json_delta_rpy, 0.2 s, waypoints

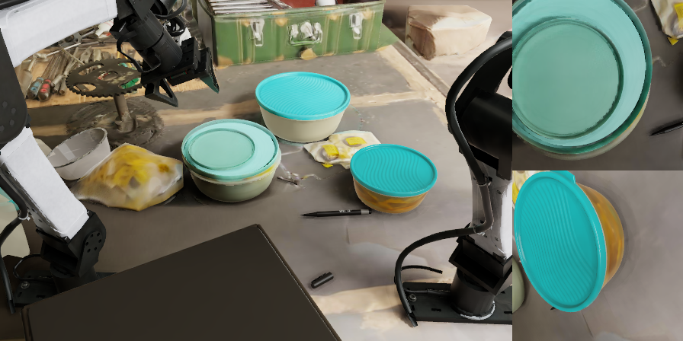R 178 -356 159, 47 48 -74, -42 -62 -67, 70. L 262 144 229, 35 -39 -85, -6 -92 39, 77. Camera -527 -4 643, 80 4 -59, 5 -100 0

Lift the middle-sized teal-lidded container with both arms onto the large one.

{"right": {"position": {"x": 6.6, "y": 30.3, "z": -38.0}, "rotation": {"roll": 12.2, "pitch": -2.2, "yaw": -2.9}}, "left": {"position": {"x": -14.0, "y": -130.8, "z": -50.0}, "rotation": {"roll": -19.9, "pitch": 11.4, "yaw": -1.5}, "grip": 0.77}}
